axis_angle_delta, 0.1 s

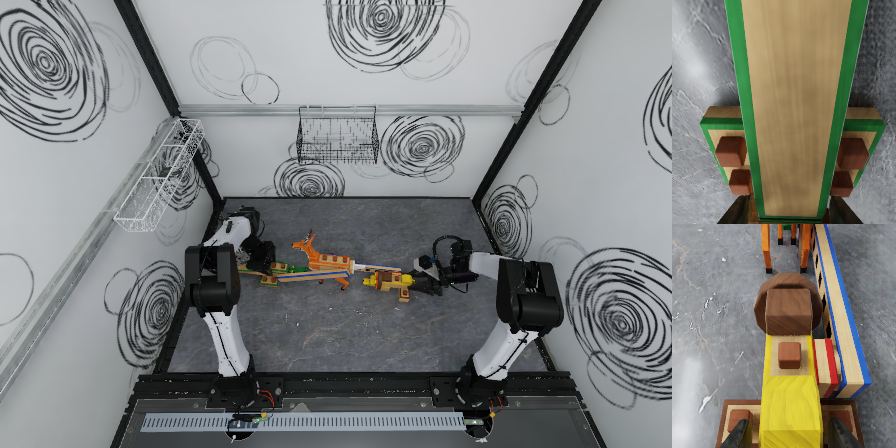R 309 -191 62, 10 86 -50, 99 -12 0, 43. L 367 285 50, -4 -25 -97, 99 -13 -1, 45. Camera -126 65 886, 64 -1 -77, 0 -100 1

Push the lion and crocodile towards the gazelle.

right gripper: 1.8
left position: 0.0 0.0 0.0; gripper: 1.8
